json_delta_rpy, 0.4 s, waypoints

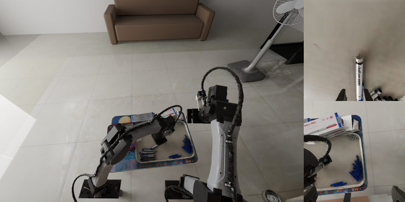R 275 -274 312, 48 0 -88, 1 -100 0, 93. L 254 -88 43, -1 1 -100, -87 -49 0, 23. Camera -53 -47 824, 64 0 -76, 1 -100 1

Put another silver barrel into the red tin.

{"right": {"position": {"x": -0.1, "y": 0.1, "z": 0.1}}, "left": {"position": {"x": -2.0, "y": -3.0, "z": -0.9}, "rotation": {"roll": 0.2, "pitch": -0.3, "yaw": 0.6}}}
